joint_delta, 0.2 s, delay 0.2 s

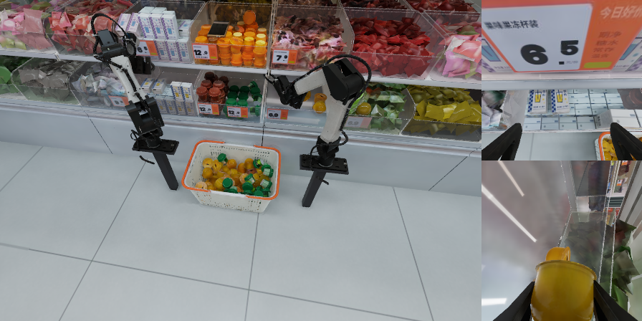R joints 42 93 48 -17 63 -29, 339 -296 503, 76 -52 -40, 30 -26 92, 59. L joints 41 40 65 -67 34 26, 192 442 686, 83 -2 -55, -2 -100 1, 94. Camera -677 -130 1198, 62 10 -78, 15 -99 -1

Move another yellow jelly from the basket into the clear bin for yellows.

R404495442675361430497
